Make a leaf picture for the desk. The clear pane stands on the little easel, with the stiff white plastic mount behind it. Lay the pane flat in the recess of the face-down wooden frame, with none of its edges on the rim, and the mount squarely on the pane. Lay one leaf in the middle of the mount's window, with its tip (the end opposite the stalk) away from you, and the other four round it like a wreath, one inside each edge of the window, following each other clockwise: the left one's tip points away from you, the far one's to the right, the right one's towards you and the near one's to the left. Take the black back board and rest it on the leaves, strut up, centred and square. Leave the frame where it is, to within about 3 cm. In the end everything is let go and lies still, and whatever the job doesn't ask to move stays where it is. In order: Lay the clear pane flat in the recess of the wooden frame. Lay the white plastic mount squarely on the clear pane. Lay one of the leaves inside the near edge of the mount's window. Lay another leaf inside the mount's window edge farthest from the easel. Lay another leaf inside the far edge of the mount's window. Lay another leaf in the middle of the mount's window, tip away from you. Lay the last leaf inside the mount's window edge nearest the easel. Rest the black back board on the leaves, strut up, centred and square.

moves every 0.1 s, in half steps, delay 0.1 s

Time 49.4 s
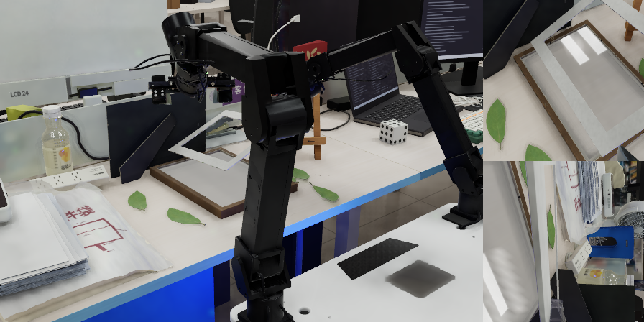C523 R511616593425538446462408488002 L476587546492564576599501510088

R491516492512492505499
R494518495506494505499
R494520495506494502499
R495516493505494504499
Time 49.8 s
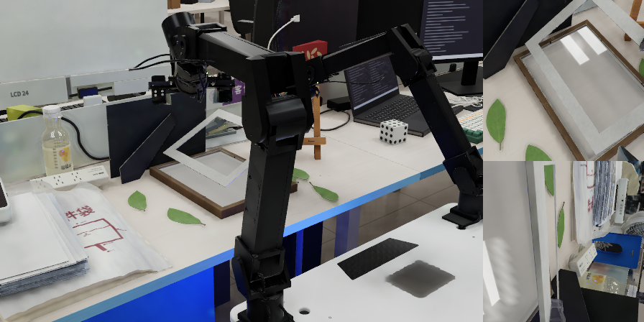C523 R509620593426542447465409476002 L476587546492564576599501510088

R495512493503494503499
R495510493502496504499
R495510493500496503499
R495508493502496504499
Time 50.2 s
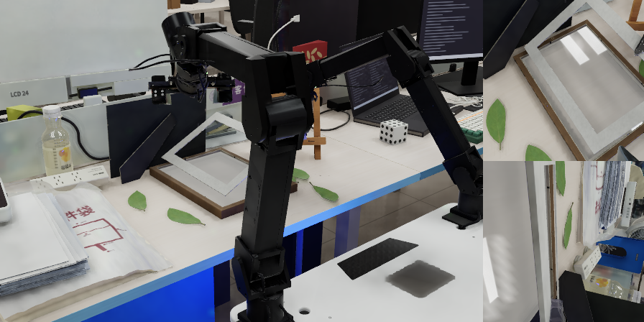C523 R508624593427544448466410472002 L476587546492564576599501510088

R495506493
R498500493
R499498492
R501496493
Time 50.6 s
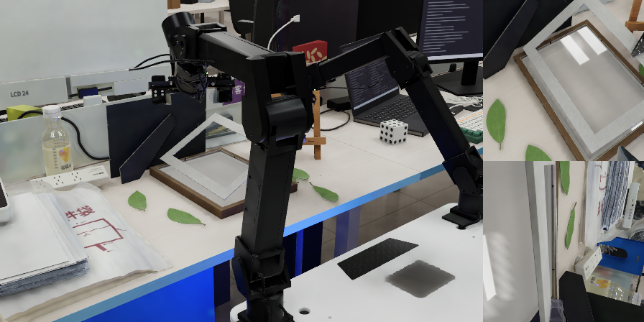C523 R508626593427545448467411470002 L476587546492564576599501510088

R501496493
R501496493
R501494493
R500494494
R500494494
R500494494
R500496497
hold
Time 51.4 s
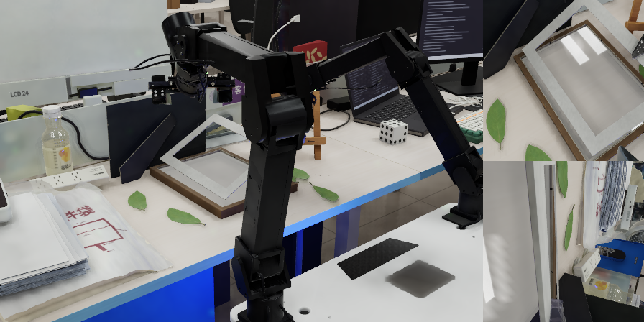C523 R508625592427544447467410471002 L476587546492564576599501510088

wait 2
R498506499
R497514495
R495518493
R495520493502502501499
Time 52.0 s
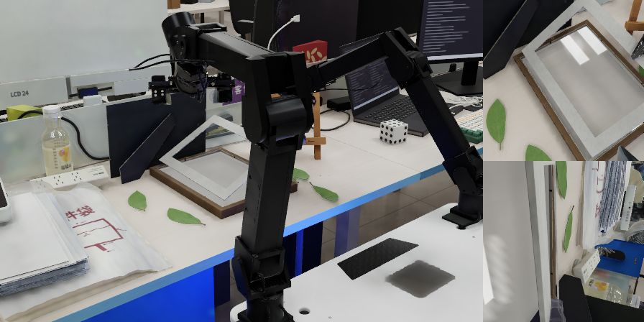C523 R507626592427543447468410471002 L476587546492564576599501510088

R498518496
R498512499
R499506502
R500506500
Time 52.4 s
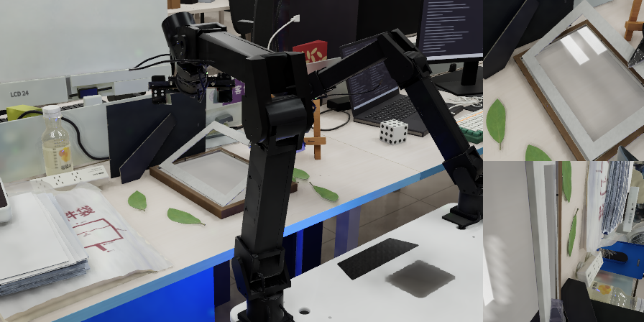C523 R507629590427542447468409472002 L476587546492564576599501510088

R503508500501500498499
R503508500500502497499
R503510500
R503510500498500496499
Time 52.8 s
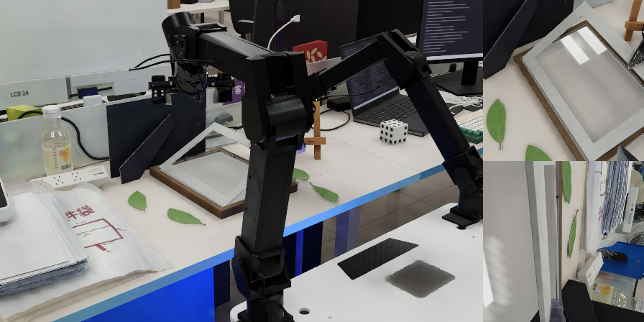C523 R507630590427542446468409474002 L476587546492564576599501510088

R497508500
R494508500498500499499
R496508499
R497506500
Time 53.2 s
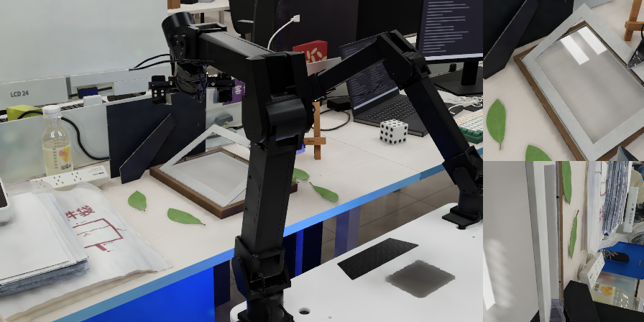C523 R507631590427541445467409475002 L476587546492564576599501510088

R500504500
R499506502
R499504502
R500504500
R502504501
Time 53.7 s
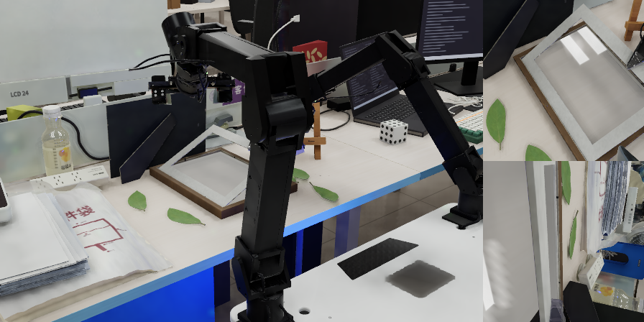C523 R507631590427541445468409475002 L476587546492564576599501510088

R500504503
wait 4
R500502503 L483524507491498498490
R499500504 L467550514483496495490
L463560515478496494495
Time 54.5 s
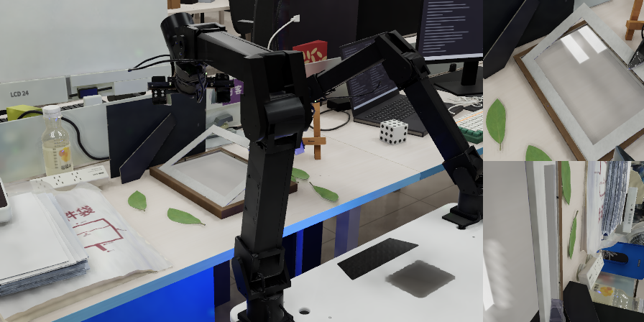C523 R507631590427541445468409475002 L474591548493567574599499511079

R500500503501502498514 L460558513477494496491
R500500503501502498507 L457556513479494497491
L458556511480494498495
R501502498505500494500 L458558511479494497492
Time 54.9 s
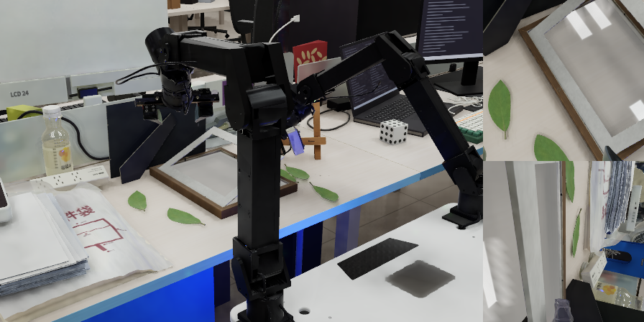C523 R507631590427542446467409474007 L466602551492577563599498514071

R503510500510500485506 L457556513479494497492
R503512500512500484506 L458556508479494497500
R503516500513500482511 L458556508479494497495
R503518500514500481508 L457558510479494497500
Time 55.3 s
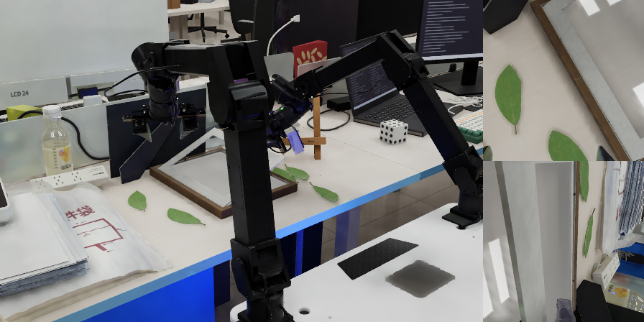C523 R507633591431553450458415468016 L458612554492585553598498518062

R503516500516500482500 L461556508479494497500
R506518502514500481505 L459556507477494496500
R509522505516500479505 L457558510477494496500
R512522505514500481500 L461556505477494496500
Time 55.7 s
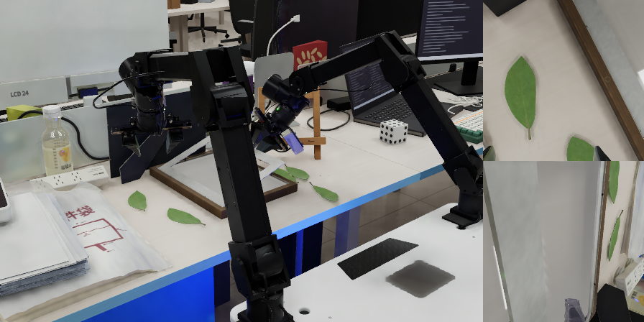C523 R507636591438564455450423461022 L451621557492590543598498522060

R512522505516500479500 L462558504477494496500
R510524506516500479500 L458558506477494496500
R510522506514500481500 L460556503477494496500
R512520508510500485500 L480534496484496497500
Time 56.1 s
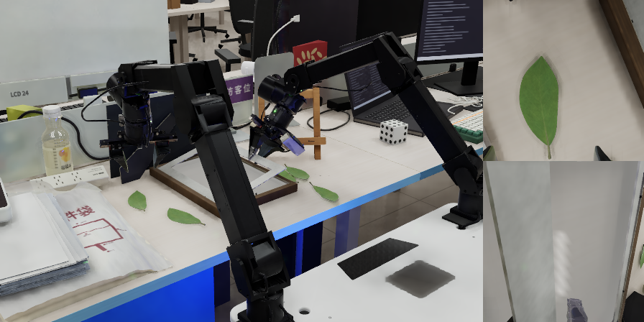C523 R509641593448577463439436453024 L442634560493596529597499526060

R512516508508500491500 L497510492491498498500
R512514508507500492500 L501498493
R512514508505500494500 L501502493
R512510508 L501504493
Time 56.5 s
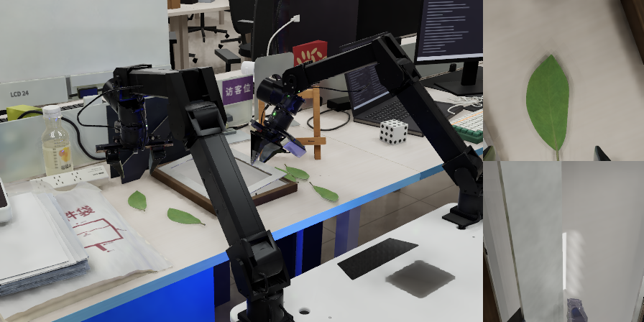C523 R511643594452581467436441450024 L441635560493596527596499526060

R512506508 L501504493
R513494506 L501504496
R515484508
R523458507500500497506
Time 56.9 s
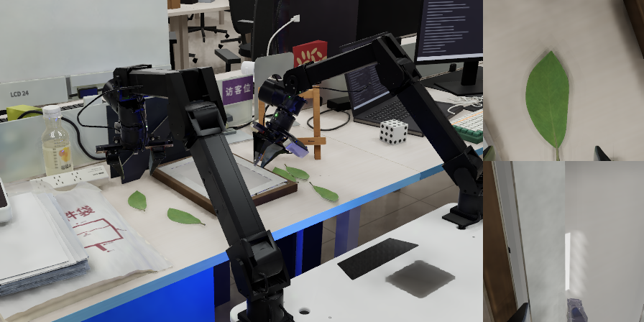C523 R513644595453582467436442450024 L441635559494597525596499527060

R529430507501500496506
R521440503
R542464486500504484511
R560482470501506472511
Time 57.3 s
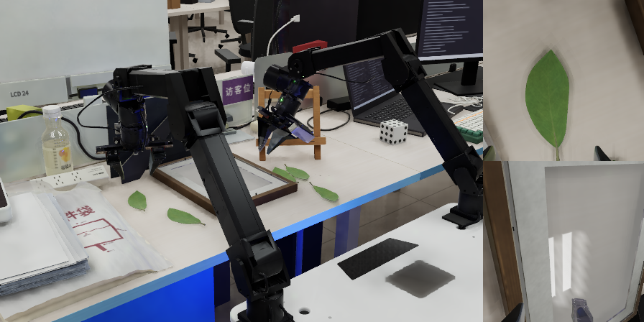C523 R517635597454583468434444450032 L441635559494597525596499527060

R553484472501506474506
R552494468502508473511
R561504463504510469510
R552502468501508474506
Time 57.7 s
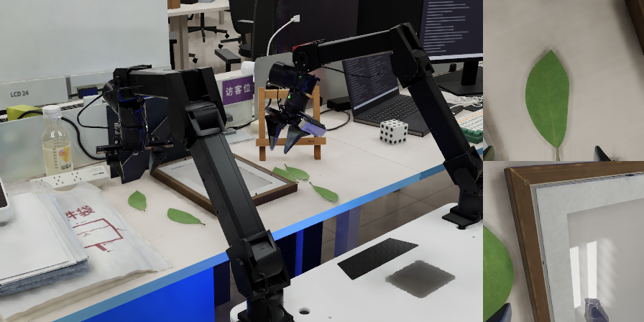C523 R527633591468590470424456452047 L441635559494597525596499527060

R552502468502508473507
R561506463502510467506
R550502470502508473500
R549502471503508476500
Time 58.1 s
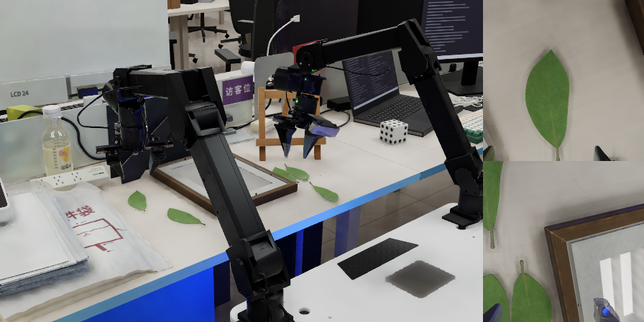C523 R536634585483595473416471455055 L441635559494597525596499527060

R552504471504510474500
R552502468502508473500
R533498481502506483500
R530498487502506486500
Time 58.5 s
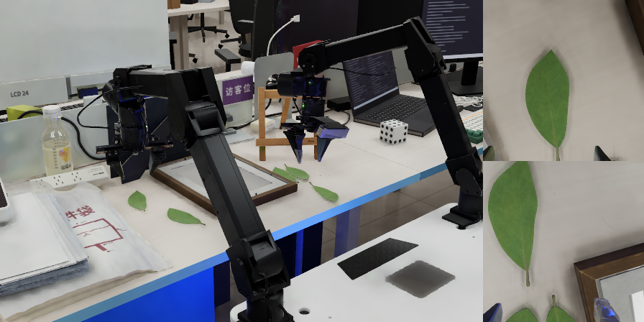C523 R545635579496597475410485458055 L441635559494597525596499527060

R530500487502506486500
R531500482500504484500
R526500486501502487500
R523498489502502489500
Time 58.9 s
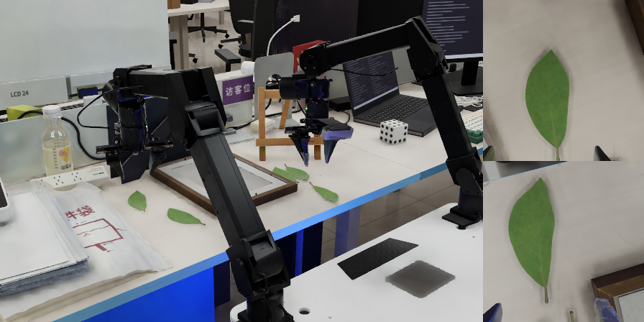C523 R548635577502597475409491460055 L441635559494597525596499527060

R521498489501502490500
R522498487501504490500
R523498489501504490500
R519496490501502490500
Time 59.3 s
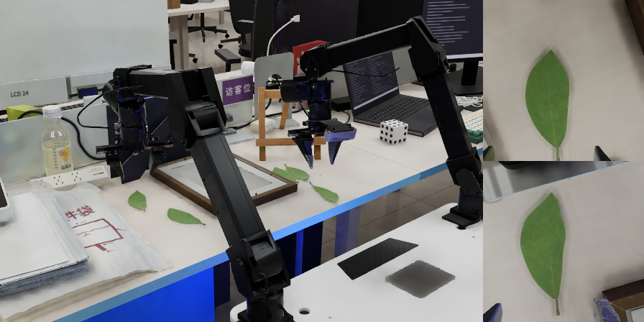C523 R551636575506597476408496461055 L441635559494597525596499527060

R514496493501500493500
R510498498
R507498498
R507498498
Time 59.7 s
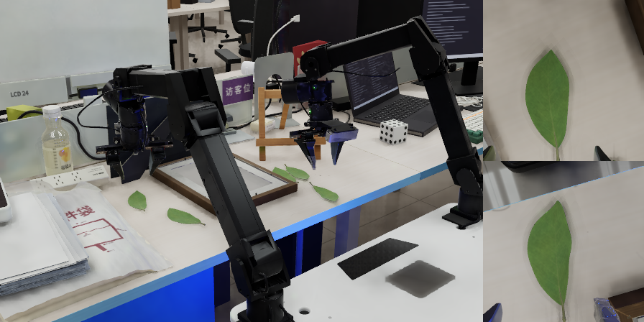C523 R552636575509597476408499462055 L441635559494597525596499527060

R507498498
R506496500
R504498498
hold
hold
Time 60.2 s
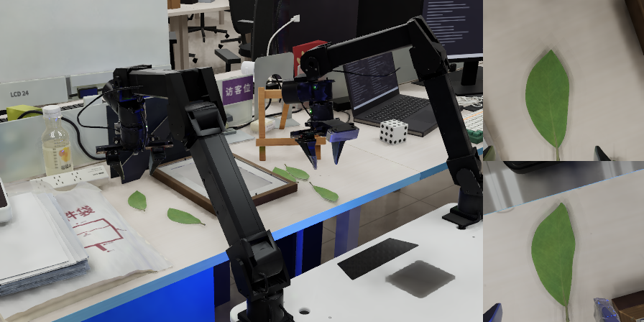C523 R553635575510597476408500462055 L441635559494597525596499527060

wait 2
R504526490
R508554478
R502548483
R496546486
R496556483
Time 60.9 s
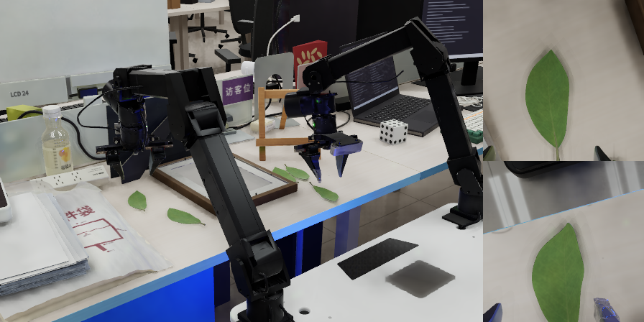C523 R555643571511596476408501461055 L441635559494597525596499527060

R496556486
R492546493
R493534499
R494526500
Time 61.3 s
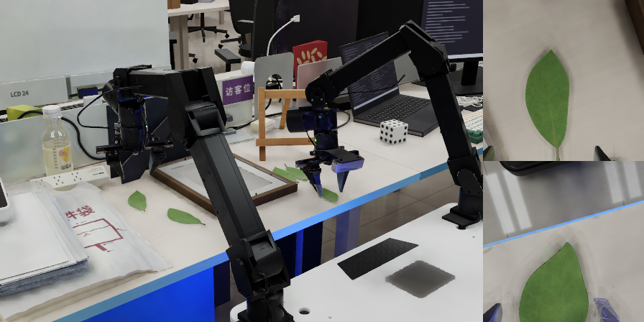C523 R556653569510597477408500461055 L441635559494597525596499527060

R494514500499500502491
R494512500499500502491
R496512502500500500495
R497512500
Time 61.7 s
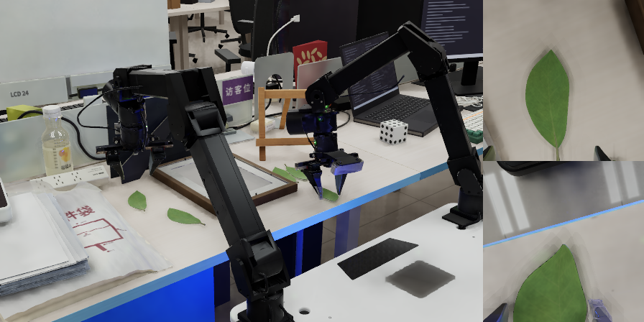C523 R555653569509597476408500462047 L441635559494597525596499527060

R497512500
R496512502
R499512502500500500488
R499512502500500500488
R499512502500500500493
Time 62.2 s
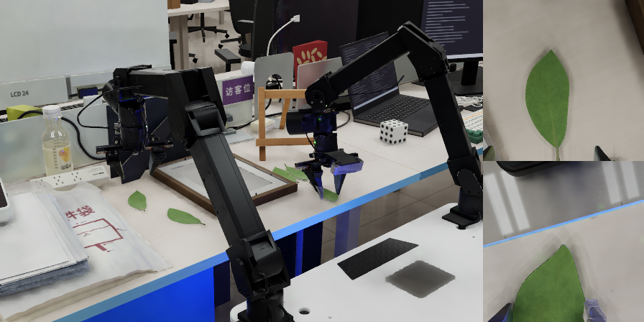C523 R555653568509597476408499462042 L441635559494597525596499527060

R499512502500500500494
R499512502500500500494
R499512502500500500494
R499512502500500500505
R499512502
R493478502500504500500
R487442502500508500500
R466440499500522500500
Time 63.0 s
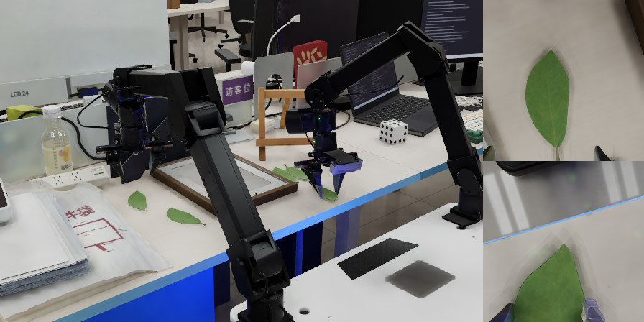C523 R554651569509597476407499463041 L441635559494597525596499527060

R453456496498536499500
R443478495496544499500
R441488494494546498500
R439490494496546499500
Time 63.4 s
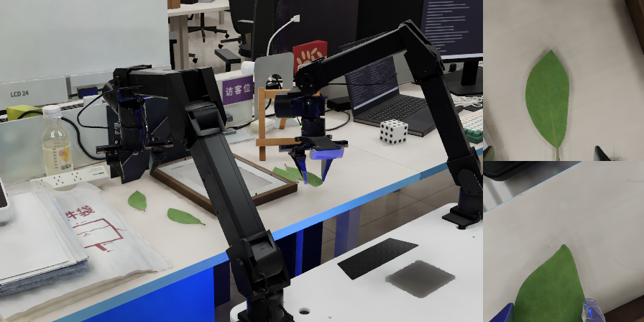C523 R544643570503597476401499483041 L441635559494597525596499527060

R439490494494546500500
R439490494494548500500
R437490496494548500500
R436490494496546502500
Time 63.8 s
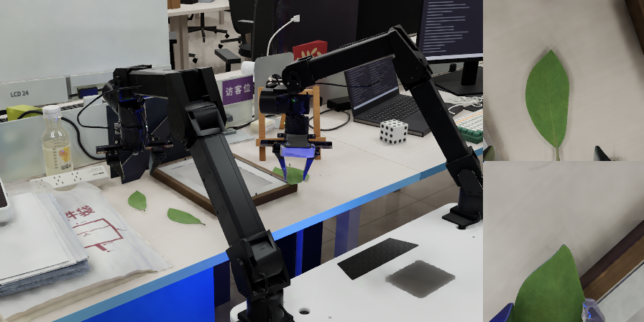C523 R531642570495597476401499516041 L441635559494597525596499527060

R436490494496546502500
R435490496496546502500
R436490497494548500500
R438490498494548500500
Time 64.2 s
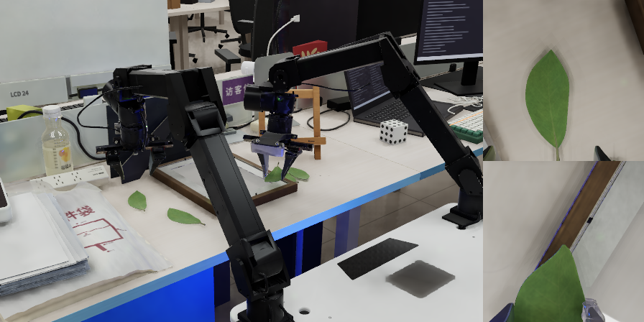C523 R520641570489597478408499540041 L441635559494597525596499527060

R439490497494546500500
R462492498497530500500
R467494498498526499500
R465492501498526499500
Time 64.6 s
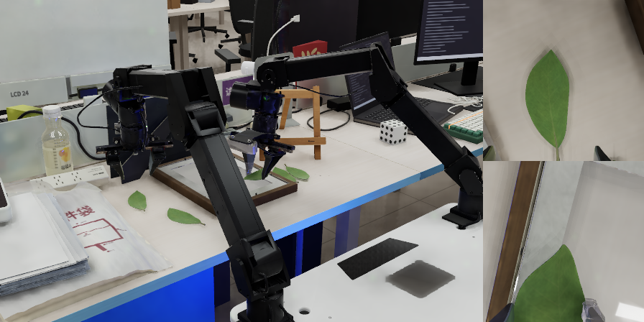C523 R510640570484597480420500561041 L441635559494597525596499527060

R463494500499526502500
R477496499499518502500
R480498501499516502500
R480500501499514502500
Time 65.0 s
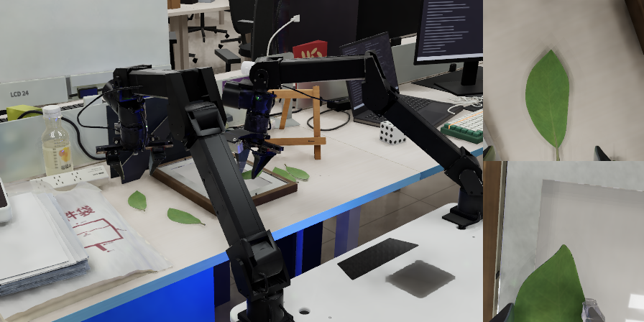C523 R505640570481597482430500572041 L441635559494597525596499527060

R482502500500512500500
R482502500500512500500
R483502498499512502500
R484502500499512502500
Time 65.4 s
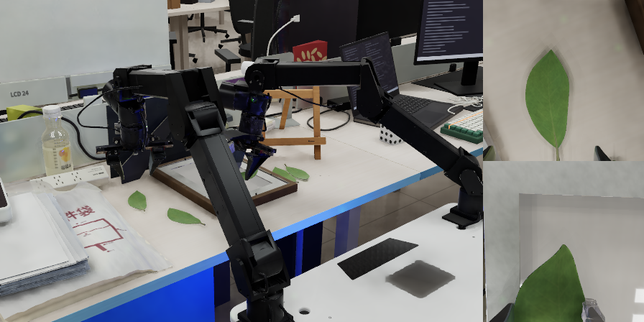C523 R502641570481597483435500576041 L441635559494597525596499527060

R483500501499510502500
R489498501
hold
R497496500
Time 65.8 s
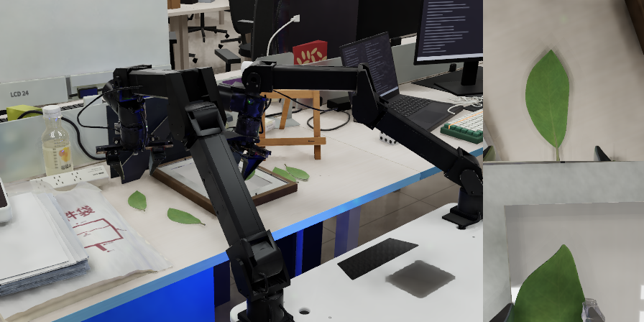C523 R500642570480597484439501579041 L441635559494597525596499527060

R496496499
R496498499
hold
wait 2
R497522500
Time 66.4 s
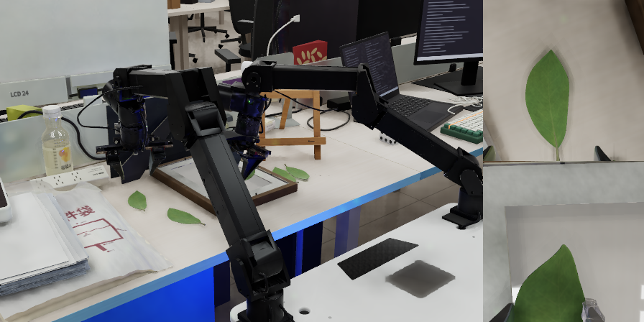C523 R500641570480597484439501580041 L441635559494597525596499527060

R497544497
R496532499 L495528509
R492504501502500507500 L490556518
R494498500 L491550516
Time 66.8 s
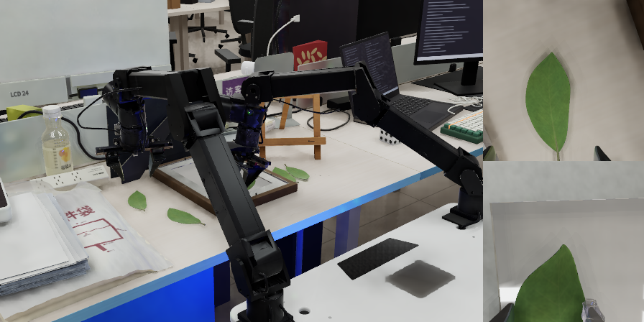C523 R500648570480597484439501580041 L440640561494597525596499527060

R497498500 L492548515502498501500
L491550519
R500496500500500500514 L491554516
R500496500500500500508 L496548510
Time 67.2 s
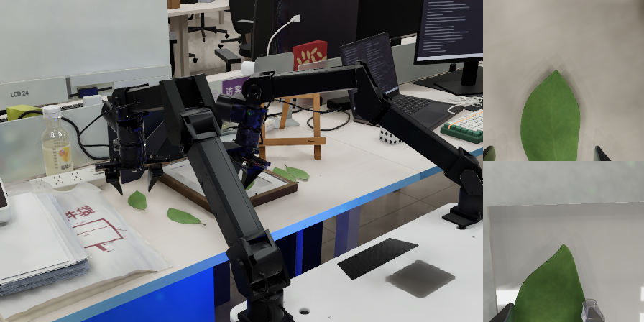C523 R499648570479596484439500580043 L439649562494597525596499527060

L498528506
L498518506
R507470501500506500500 L500516503500500500488
R512442505500514503500 L503514500498500499488
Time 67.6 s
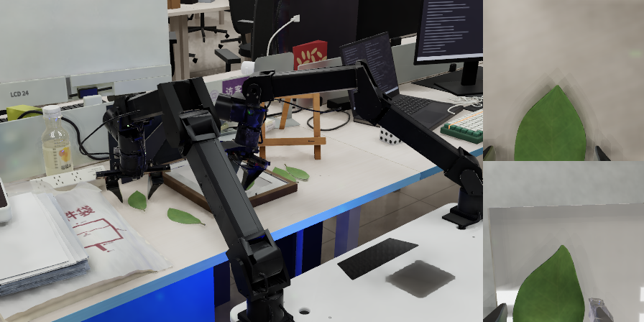C523 R500647570480597484440501580049 L438652564492596526596500528054

R509444505502512504500 L505514497498500499493
R512464511502522507500 L504516495497498497487
R522490517500534506500 L504516495497498497488
R520490523502544513500 L505514494497500497494
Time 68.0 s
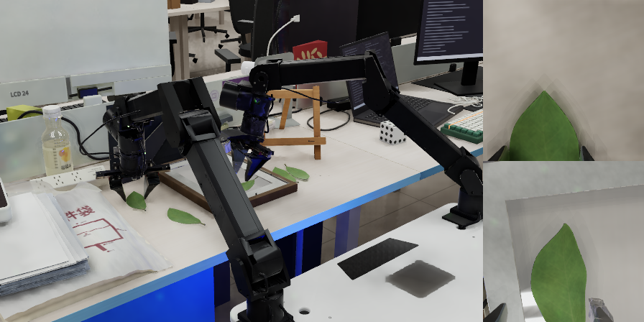C523 R503641570477596487449500586049 L438652564492596527596500528042

R512486526504546517500 L505514494497500497495
R510486525504544517505 L508484497497498497495
R511490523504542514505 L513454498497498497495
R506490521502530510500 L513454498497498497505
